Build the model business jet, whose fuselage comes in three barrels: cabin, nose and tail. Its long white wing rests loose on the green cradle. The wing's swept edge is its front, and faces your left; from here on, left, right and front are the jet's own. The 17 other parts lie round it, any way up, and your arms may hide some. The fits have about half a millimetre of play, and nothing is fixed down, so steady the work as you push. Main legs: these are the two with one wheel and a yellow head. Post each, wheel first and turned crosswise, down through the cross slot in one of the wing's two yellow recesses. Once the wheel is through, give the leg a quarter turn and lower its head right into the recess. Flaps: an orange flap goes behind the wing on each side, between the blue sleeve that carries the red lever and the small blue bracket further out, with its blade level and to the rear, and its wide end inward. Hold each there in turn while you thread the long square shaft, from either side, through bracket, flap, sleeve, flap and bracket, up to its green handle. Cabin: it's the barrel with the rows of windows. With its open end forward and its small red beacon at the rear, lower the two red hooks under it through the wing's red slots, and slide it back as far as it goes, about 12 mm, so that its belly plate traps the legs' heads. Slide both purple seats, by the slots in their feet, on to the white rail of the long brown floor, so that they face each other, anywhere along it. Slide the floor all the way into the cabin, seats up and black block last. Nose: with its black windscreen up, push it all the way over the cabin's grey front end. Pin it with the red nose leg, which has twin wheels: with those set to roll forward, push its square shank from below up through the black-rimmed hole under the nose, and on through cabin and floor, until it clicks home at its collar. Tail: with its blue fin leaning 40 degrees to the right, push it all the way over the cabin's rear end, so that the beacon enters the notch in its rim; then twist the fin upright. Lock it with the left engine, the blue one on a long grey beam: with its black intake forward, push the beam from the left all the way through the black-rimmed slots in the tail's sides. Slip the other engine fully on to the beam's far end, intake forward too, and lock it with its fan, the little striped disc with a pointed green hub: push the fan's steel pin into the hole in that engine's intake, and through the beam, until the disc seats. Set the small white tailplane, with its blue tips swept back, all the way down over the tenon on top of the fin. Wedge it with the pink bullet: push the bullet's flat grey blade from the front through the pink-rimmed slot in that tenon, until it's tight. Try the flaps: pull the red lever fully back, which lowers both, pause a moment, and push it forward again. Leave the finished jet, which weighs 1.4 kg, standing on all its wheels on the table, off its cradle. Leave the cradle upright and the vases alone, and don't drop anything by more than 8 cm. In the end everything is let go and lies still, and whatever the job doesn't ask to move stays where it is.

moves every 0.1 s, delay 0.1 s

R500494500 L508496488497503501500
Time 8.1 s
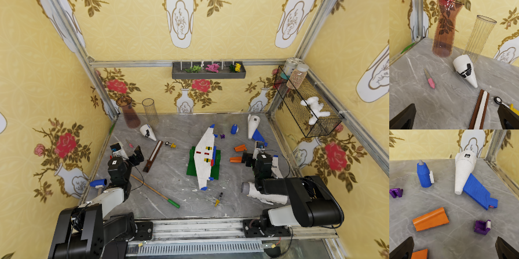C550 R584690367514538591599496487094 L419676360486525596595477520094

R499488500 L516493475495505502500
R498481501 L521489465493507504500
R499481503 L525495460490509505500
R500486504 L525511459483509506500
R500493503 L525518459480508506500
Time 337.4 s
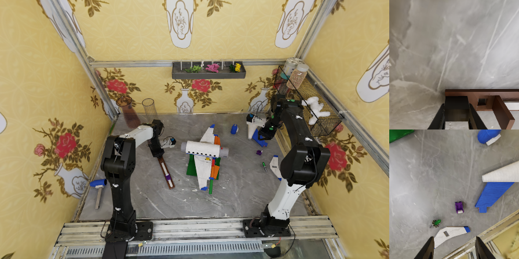C550 R592669375493598516553490584047 L449709369502600500544499410025

R512536493490496497500
R512539493490496497500
R514542494490496497500
R511537492491497498500
R509533492492497499500
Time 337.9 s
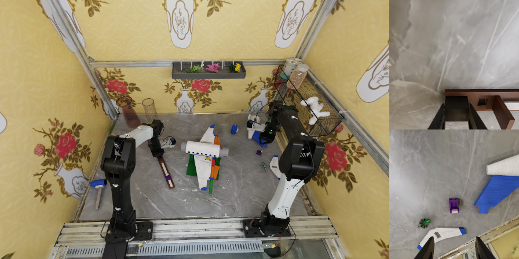C550 R598683377499600509549493587047 L449709369502600500544499410025

R507527492493497499500
R506525492493497500500
R505524490492498500500
R503522488492498501500
R501518487492498501500
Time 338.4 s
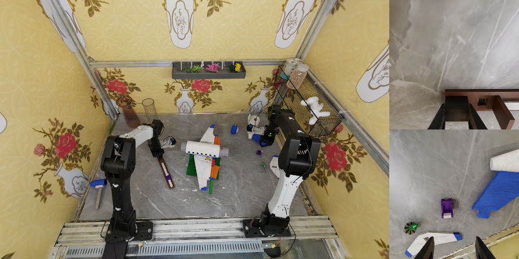C550 R602690379503600507547493588047 L449709369502600500544499410025

R500516486492499501500
R500516485492499501500
R500516485492499502500
R500516485492499502500
R499514484492499502500
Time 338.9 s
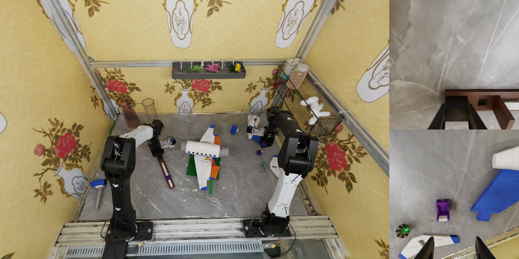C550 R603694380505600506546493589047 L449709369502600500544499410025

R497511484493499503500
R496509483493499503500
R495508483493500503500
R495507483493500503500
R495507483493500503500
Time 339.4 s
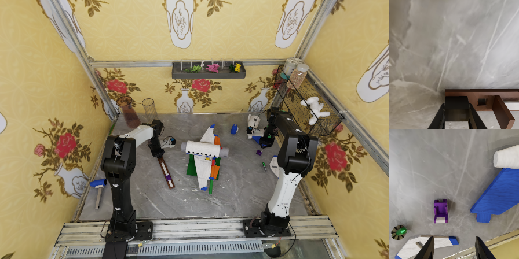C550 R604695380505600505545493589047 L449709369502600500544499410025

R495506485493500503500
R496503488495500503500
R497501492497500502500
R497501495
R497500498
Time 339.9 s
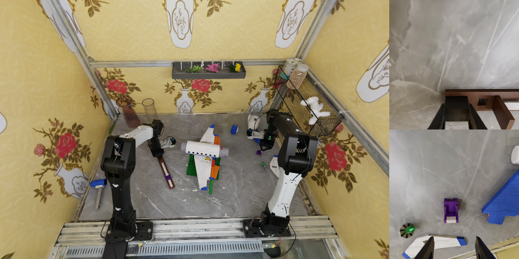C550 R603697376504600499545499589047 L449709369502600500544499410025

R498499500
R499499501
hold
hold
hold
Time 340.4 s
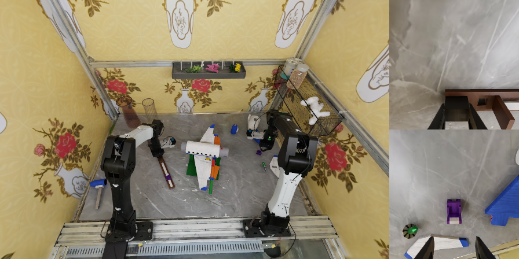C550 R603697376503600499545499589047 L449709369502600500544499410025

R500511501
R500520501500499500500
R500522502
R501521506502498500500
R502521508503498500500
R502520508
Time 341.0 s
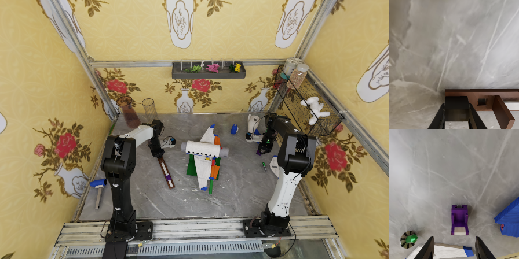C550 R602703374502600498544501590047 L449709369502600500544499410025

R502517507
R503515507
R503513506
R503513506
R502514505
